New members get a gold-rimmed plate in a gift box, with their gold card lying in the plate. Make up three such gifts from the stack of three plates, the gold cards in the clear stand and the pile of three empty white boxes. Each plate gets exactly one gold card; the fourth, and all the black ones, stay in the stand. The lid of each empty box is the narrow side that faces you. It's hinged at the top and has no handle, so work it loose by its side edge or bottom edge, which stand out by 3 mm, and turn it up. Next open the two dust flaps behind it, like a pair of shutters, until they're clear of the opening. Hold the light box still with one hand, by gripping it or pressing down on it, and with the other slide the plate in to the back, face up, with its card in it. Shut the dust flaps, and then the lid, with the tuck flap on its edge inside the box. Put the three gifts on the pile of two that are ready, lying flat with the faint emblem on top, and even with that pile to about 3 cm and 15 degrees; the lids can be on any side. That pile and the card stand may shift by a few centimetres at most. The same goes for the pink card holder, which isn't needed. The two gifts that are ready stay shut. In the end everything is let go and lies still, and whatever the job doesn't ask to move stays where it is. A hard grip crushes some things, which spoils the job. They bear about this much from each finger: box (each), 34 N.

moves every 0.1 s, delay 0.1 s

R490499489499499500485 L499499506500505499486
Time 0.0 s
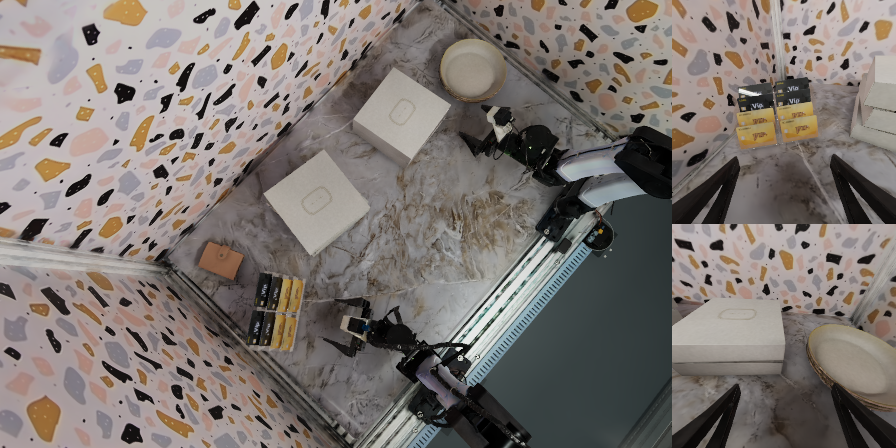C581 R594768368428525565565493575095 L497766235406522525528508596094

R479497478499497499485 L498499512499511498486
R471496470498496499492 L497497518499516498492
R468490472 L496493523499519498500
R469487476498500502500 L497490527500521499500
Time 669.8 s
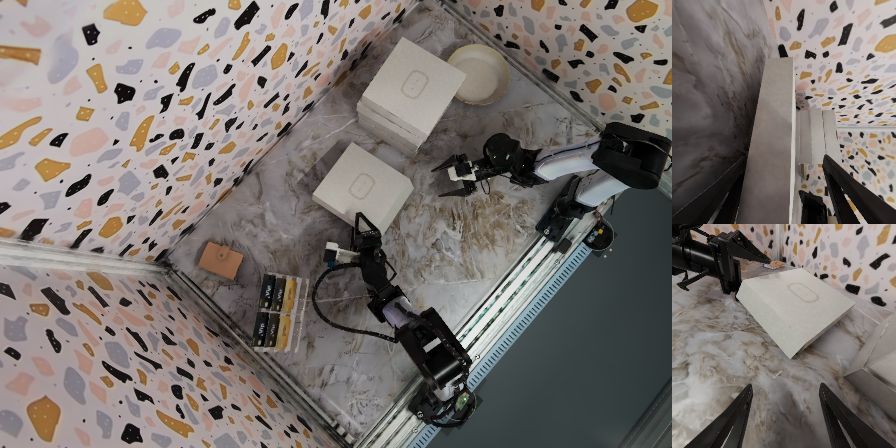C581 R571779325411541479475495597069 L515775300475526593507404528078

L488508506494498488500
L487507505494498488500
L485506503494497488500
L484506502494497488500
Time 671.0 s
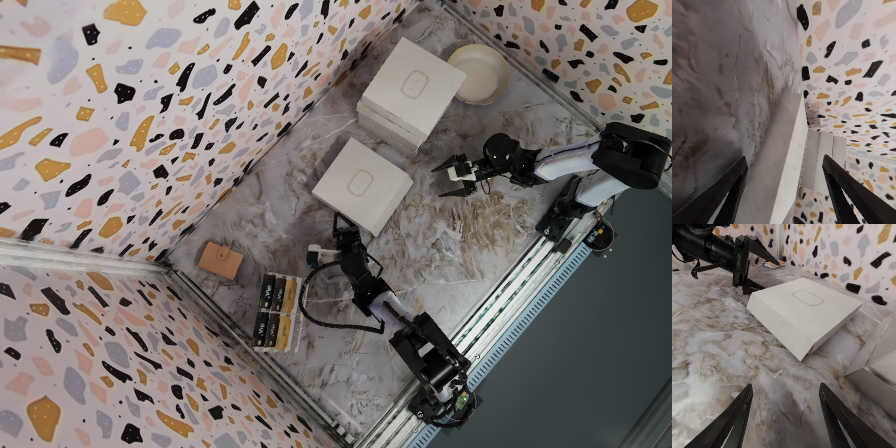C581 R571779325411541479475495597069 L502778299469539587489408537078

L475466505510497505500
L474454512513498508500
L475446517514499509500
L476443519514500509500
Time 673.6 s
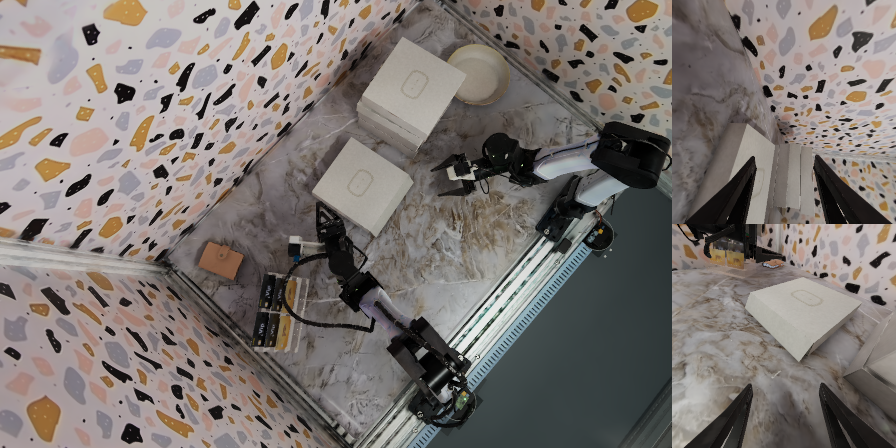C581 R568780328411541479475495597069 L492759306466520592501402522038

R479511506500488500500 L531505518491524510462
R481510501500487500500 L533508518490525511471
R482512498499487500500 L535511519489526511494
R484511492499489499500 L538515520488526511500
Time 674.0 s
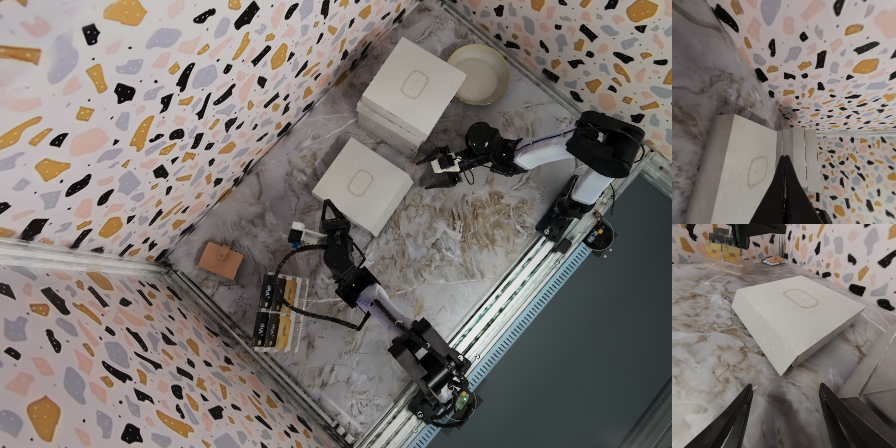C581 R560783332413542473467493594069 L498757310483523596516405526000

R485510487498492499500 L540518519487527510500
R493507486498494499500 L540523518486527510500
R498504487498496499500 L539528516486527509500
R501502489498496500500 L539532515485527508500
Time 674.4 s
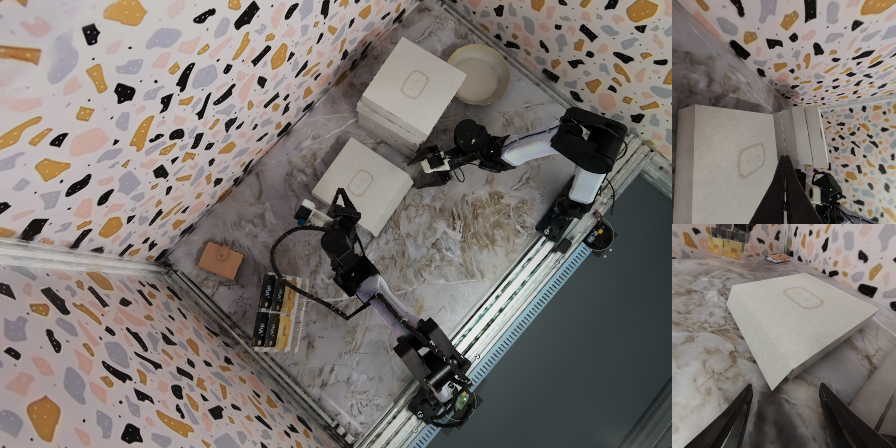C581 R556786332415543470464493593069 L507755317503530595535410527000

R501501490499497500500 L539534514484527508500
R501501490499497500500 L540532513484527508500
R501501490499497500500 L541531512485527508500
R501501491499497500500 L541532510484527508500
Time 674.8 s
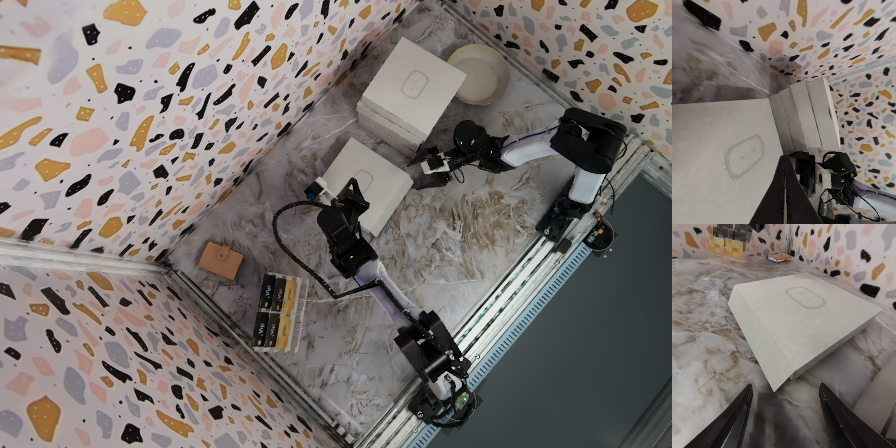C581 R556786331415543469463493593069 L515756324521540589551418525000

R501501494 L541534509484527507500
R502501496 L541535507483526507500
R501501498 L541535505483526507500
R501501498 L541540503483526506500
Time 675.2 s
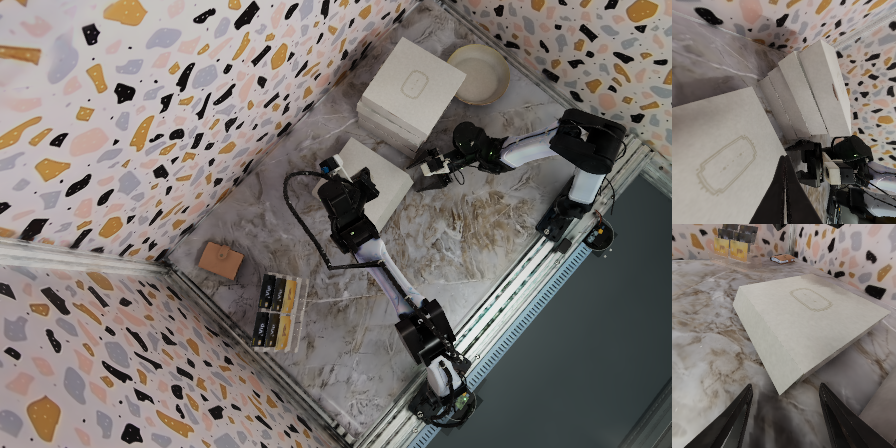C581 R556786330415542468462494592069 L524758331535552578566427519000

L539544501483526506500
L531553494485519502500
L522556488487512499500
L515550484488506497500
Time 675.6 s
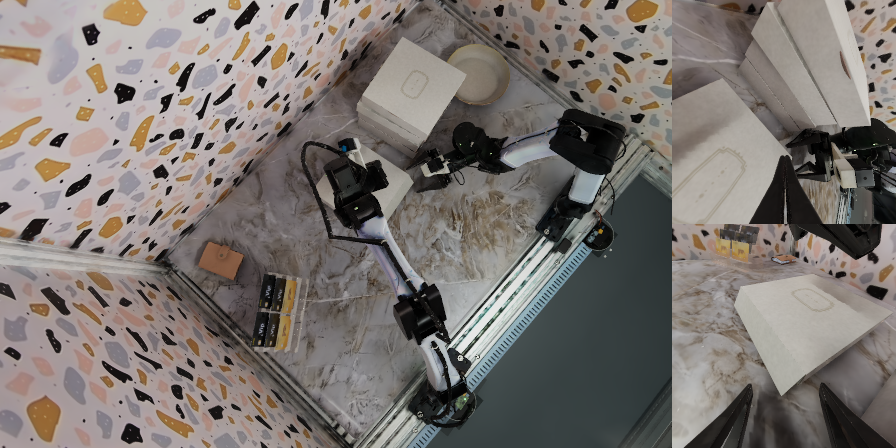C581 R556786330415542467461494592069 L532764334545560566574434511000

L510544488491504497500
L509542491493503497500
L507542492493502497500
L507539493494502497500
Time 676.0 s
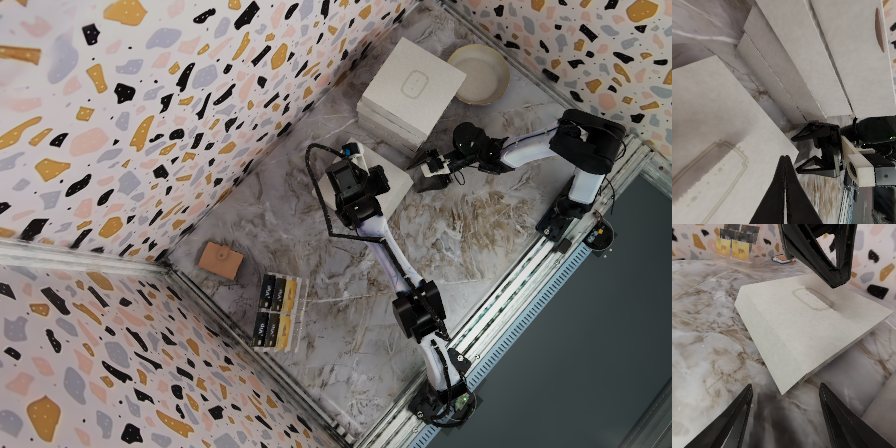C581 R556786329416542467461494592069 L533770332546562563574433512000

L506535494495502498500
L505533494496502498500
L504534494496502498500
L504534493495502498500
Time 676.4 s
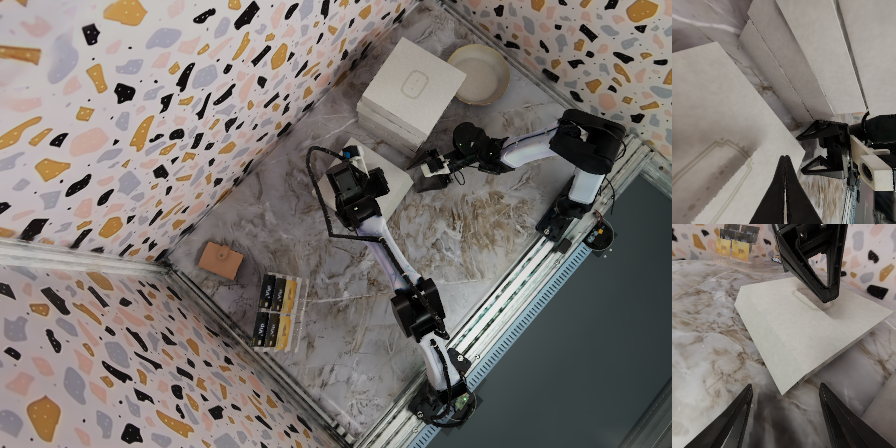C581 R556786329415542467461494592069 L533773332546562563574434512000

L505534493495502498500
L507532493495502498500
L507531493495502497500
L506528493495502498500
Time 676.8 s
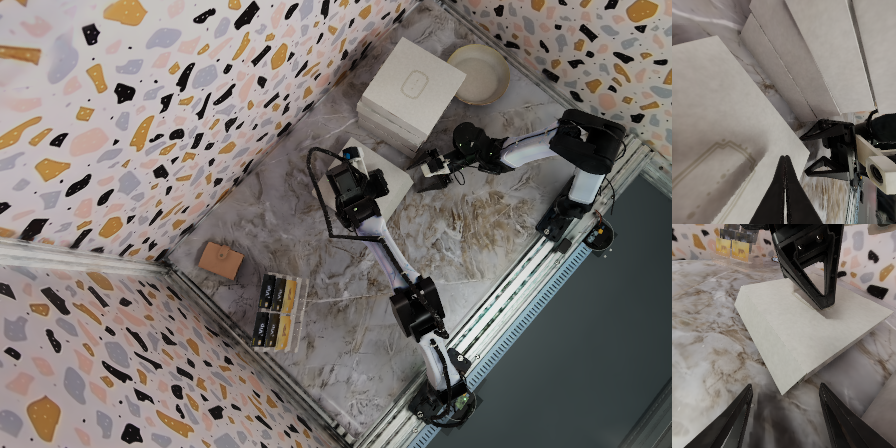C581 R556786329416542467461494592069 L533775332546562563574434512000

L506526494495502498500
L506526493495502497500
L506526493495502497500
L506524494495502497500
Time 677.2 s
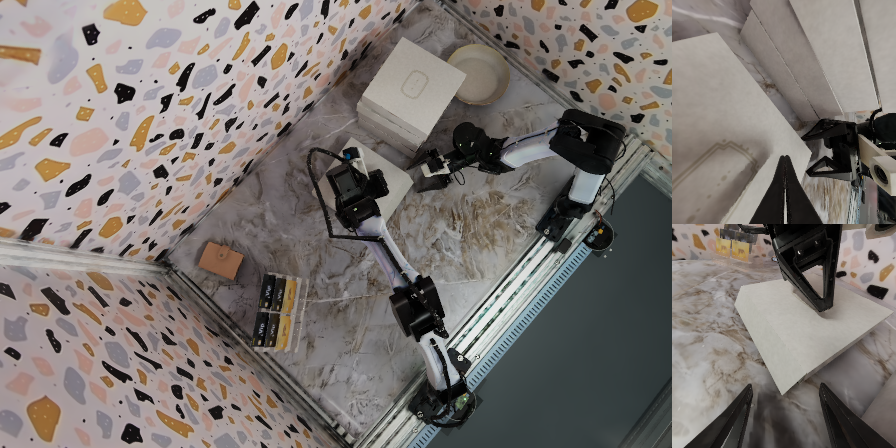C581 R556786329416542467461494592069 L533777332547563562574434512000

L505516495496501498500
L503512496497500499500
L502511495496500499500
L501511495496499499500
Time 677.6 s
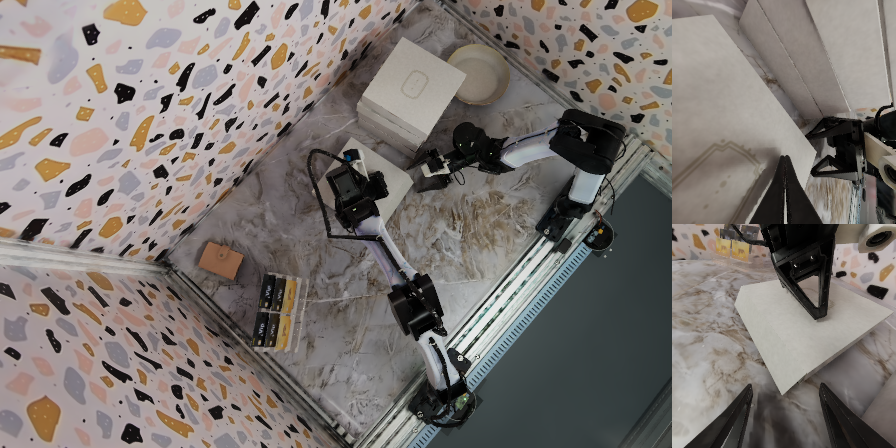C581 R556786329416542467461494592069 L534778332548562562573433510000

L501511495495499499500
L501511495495499499500
L501511495495499499500
L500510495496499499500
L500510495496499499500
L501510495496499499500
L501510495496499499500
L501510495496499499500
L500509496496499500500
L500509496496499500500
L500509496496499500500
L499509496496499500500
L499509496496499500500
L499509496496499500500
L500509496496499500500
L500509496496499500500
L499509496496499500500
R502500497498498500500 L499509496496499500500
R503500494497497500500 L499509496496499500500
R505499491495495499500 L500509496496499500500
R505499489494494499500 L499509496496499500500
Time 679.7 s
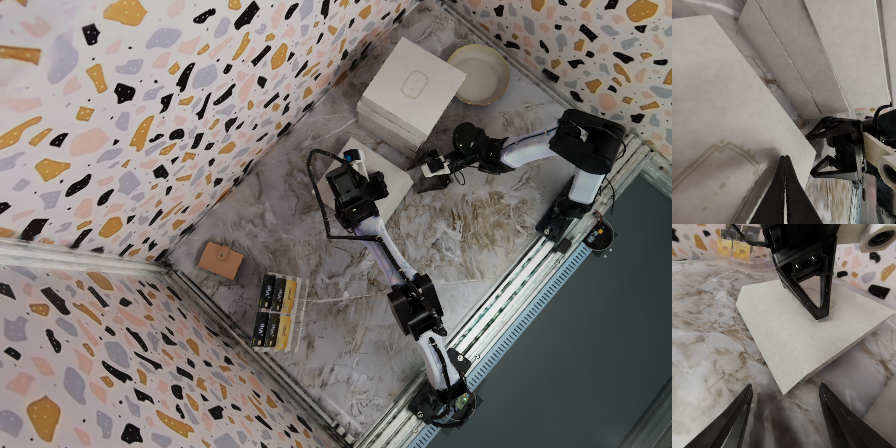C581 R557786329416542465460495592069 L534778332548562562573433510000

R506499488494493499500 L499509496496499500500
R507500487493493499500 L499509496496499500500
R506501490494495498500 L500509496496499500500
R505501493496496498500 L500509496496499500500
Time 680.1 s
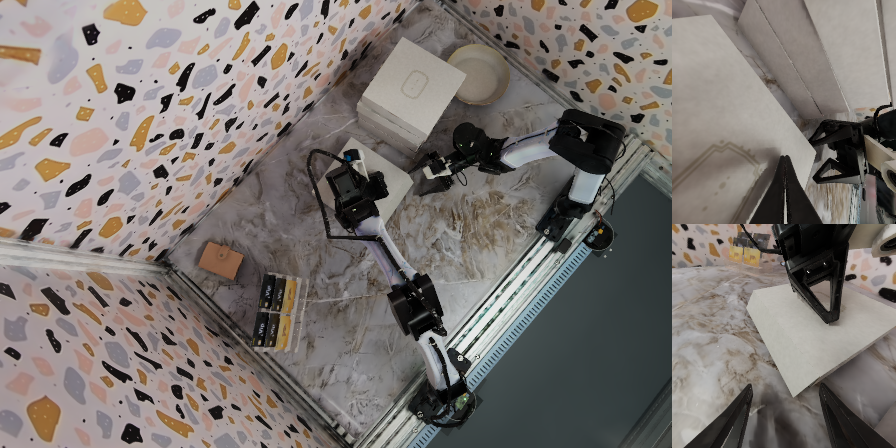C581 R557785326418540460455498589069 L534778332548562562573433510000

R503501493495496498500 L499509496496499500500
R503501492494495497500 L499509496496499500500
R503499490493493498500 L499509496496499500500
R503497488493492499500 L500509496496499500500
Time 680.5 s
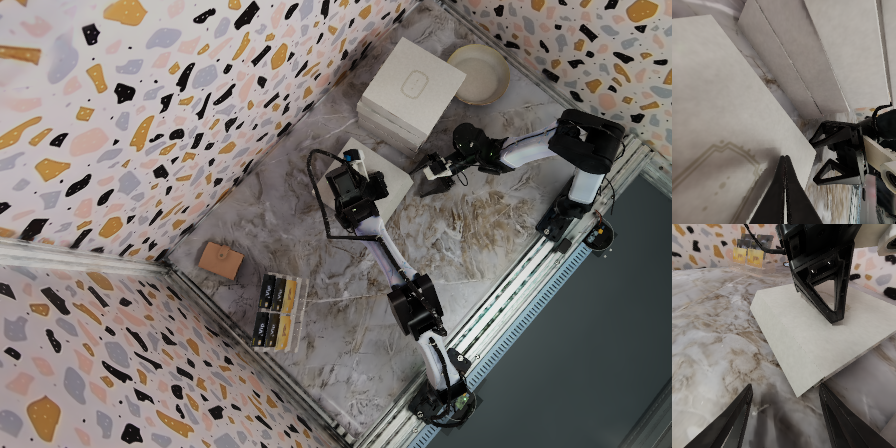C581 R558786325419540457453501588069 L534778332548561562573433510000

R502494489494492500500 L499509496496499500500
R501492491494493501500 L499509496496499500500
R500492492495494501500 L499509496496499500500
R500492492495494501500 L499509496496499500500
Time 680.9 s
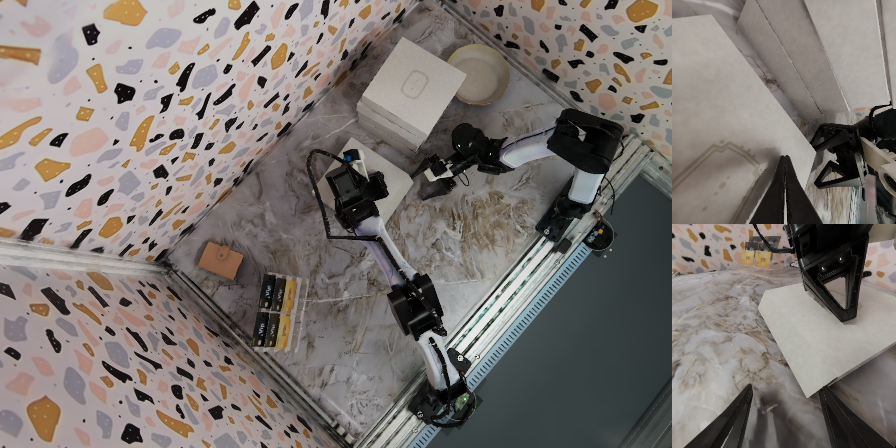C581 R559786323420539453451503587069 L534778331549561562573432510000

R500493493496495501500 L499509497496499500500
R500493493496495501500 L499509497497499500500
R499493494496495501500 L499508497497499501500
R499493494496495501500 L498508497497499501500
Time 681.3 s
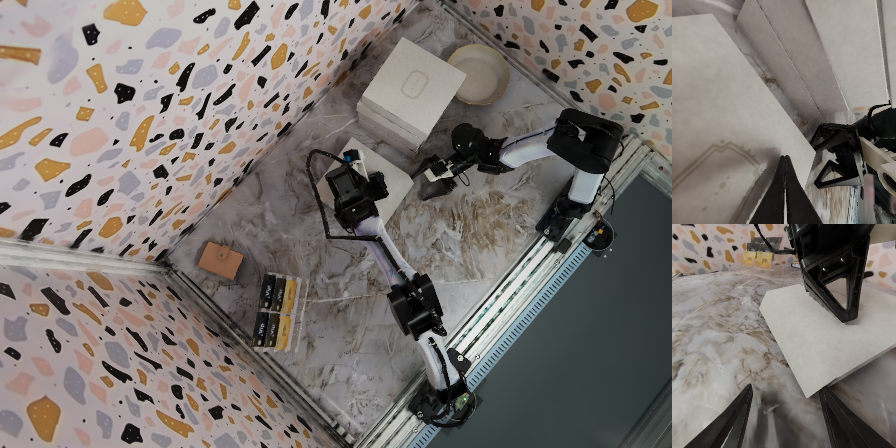C581 R559786323421538452450504586069 L534778331549561562572432510000

R499493494497496501500 L499509497496499501500
R500494495498497502500 L499509497496499501500
R500495496499497502500 L498508498497499501500
R499495497 L498508498497499501500
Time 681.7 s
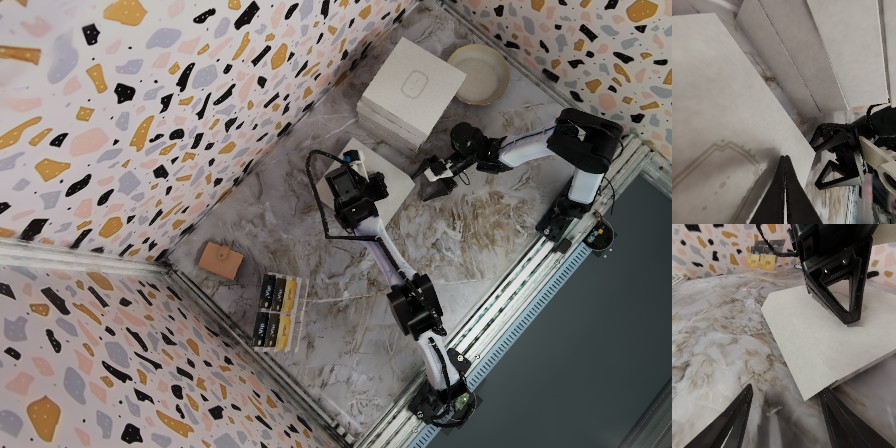C581 R559785322422537450448506585069 L534778331550561561572431510000

R499496498 L498508499498499502500
R499497500 L498508499498499502500
R499497500 L498508499498499502500
R499497500 L498509499497499502500
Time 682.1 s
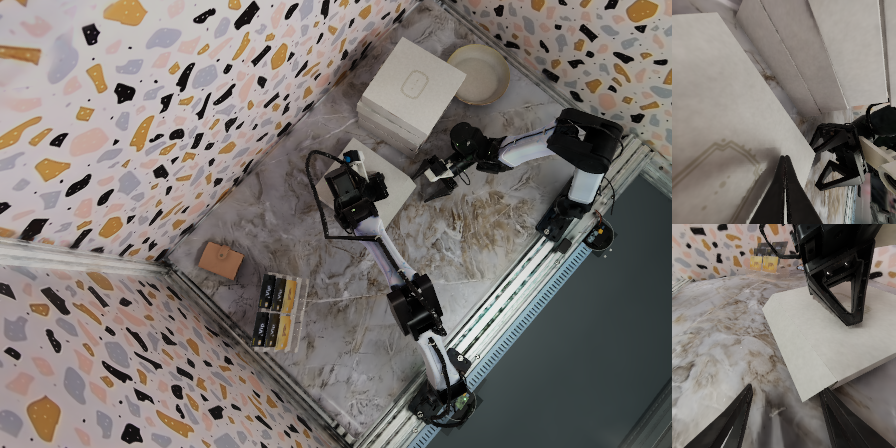C581 R559785321423537448447507584069 L534778331550561561572431510000

R498497500 L498509499497499502500
R498497500 L498509499497499502500
R498497501 L498508499498499502500
R498498501 L497508500498499502500
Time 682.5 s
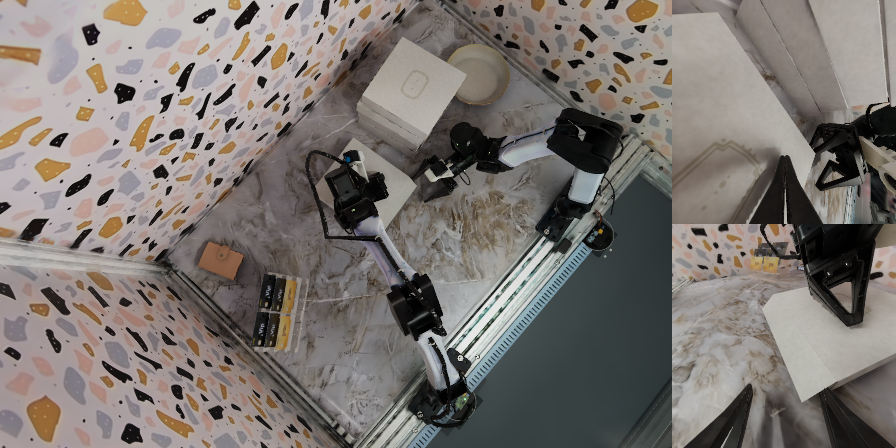C581 R559785321423537448447507584069 L534778331550561561571431510000

R499498501 L497508500498499502500
R499498501 L498508499498499502500
R499498501 L498508499498499502500
R499498501 L498509499498499502500
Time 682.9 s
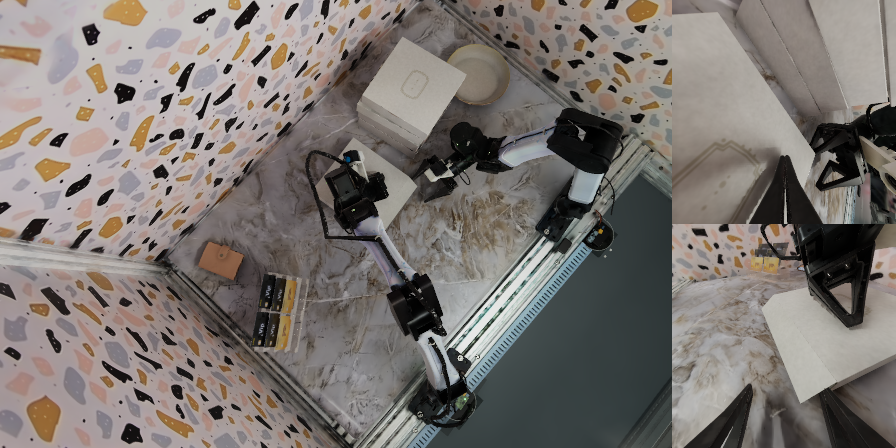C581 R559785321423536448446507584069 L534778331550561561571431510000

R499498501 L498509499497499502500
L498509499497499502500
L498509499497499502500
L497508499498499502500
L497508500498499502500
L497508500498499502500
R501496497498498501500 L498508500498499502500
R502495493497496502500 L497508500498499502500
R504491490496494503500 L498508500498499502500
R505488488495492505500 L498508499498498502500
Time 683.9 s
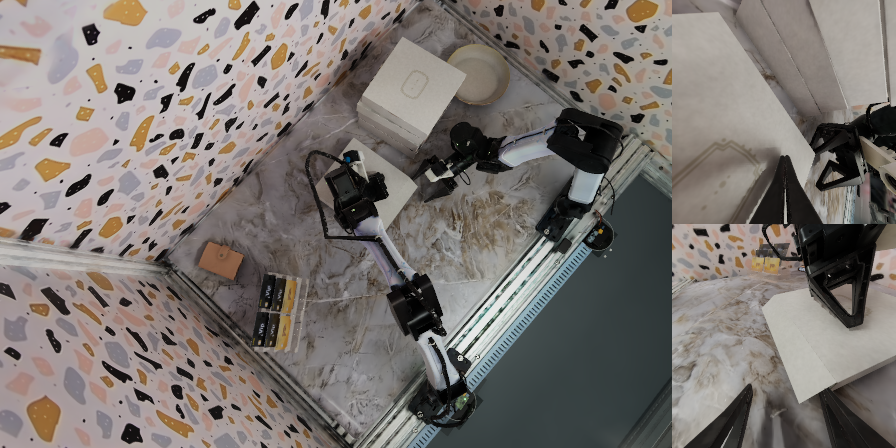C581 R559784321423536447445507583069 L534778330551561561571430510000

R503484488496491508500 L497509500498498503500
R501480489497491510500 L497509500498498503500
R497478493500493513500 L497509500498498504500
R494478498503496514500 L497509500497498504500
